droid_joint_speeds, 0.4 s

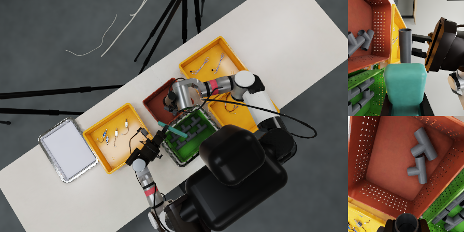R joints -85 -38 61 -89 -68 78 39, 393 -19 177, 7 15 -99, -86 -48 -14, 22. L joints -11 27 0 -100 103 62 89, 314 87 190, 49 -86 -18, 8 -16 98, 28. Camera 244 81 1271, 9 -6 -99, -58 -81 0

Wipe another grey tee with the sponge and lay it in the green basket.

[0.00, 0.00, 0.00, 0.00, 0.00, 0.00, 0.00, 1.00, -0.08, -0.08, -0.05, 0.05, -0.10, -0.04, -0.02, 1.00]
